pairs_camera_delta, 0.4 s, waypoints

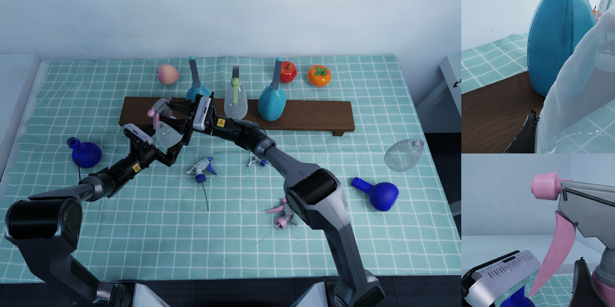R -166 -108 736, -96 -27 -6, 23 -90 38, 33. L -176 -57 837, 61 -61 50, 78 55 -29, 85. Camera 857, -2 -43 -90

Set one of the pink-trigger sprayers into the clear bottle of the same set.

R: position x=-8 y=+10 z=+15 rotation rx=+0.0 ry=-0.1 rz=-0.6 grip=-33 | L: position x=+0 y=+0 z=+0 rotation rx=+0.0 ry=+0.0 rz=+0.1 grip=-40
